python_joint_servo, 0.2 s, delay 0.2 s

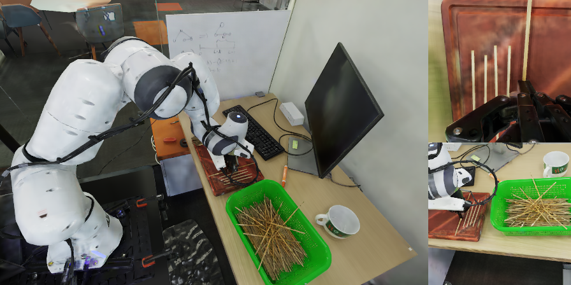R joints 18 40 1 -119 -1 160 15, 540 185 47, 0 1 -100, -5 100 1, 3. Camera 249 -327 875, 25 62 -74, 95 -31 6
arm.servo_j([0.309, 0.701, 0.012, -2.080, -0.013, 2.787, 0.254])
arm.gripper.move(0.003)

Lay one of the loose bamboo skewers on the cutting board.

arm.servo_j([0.320, 0.709, 0.001, -2.068, -0.021, 2.777, 0.263])
arm.gripper.move(0.000)
